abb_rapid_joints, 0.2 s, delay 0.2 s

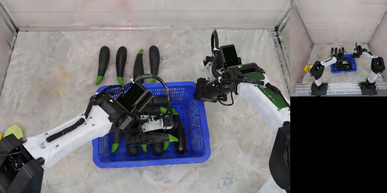R joints 11 105 77 -46 -20 14, 377 -173 100, 19 37 -91, -4 93 37, 13. L joints -43 101 72 -44 16 40, 245 6 98, 1 -39 -92, 100 6 -1, 46. Camera 0 7 883, 43 0 -90, -1 -100 0
T_ROB_R: MoveAbsJ [11.3,104.5,76.9,-46.4,-19.7,13.6], vmax, fine, tool0;
T_ROB_R: g_MoveTo 13.0;
T_ROB_L: MoveAbsJ [-43.4,100.8,71.9,-43.9,15.5,39.7], vmax, fine, tool0;
T_ROB_L: g_MoveTo 46.4;

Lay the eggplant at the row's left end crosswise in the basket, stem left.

T_ROB_R: g_MoveTo 6.8;
T_ROB_L: MoveAbsJ [-30.6,102.3,87.5,-54.0,11.8,28.2], vmax, fine, tool0;
T_ROB_L: g_MoveTo 50.9;
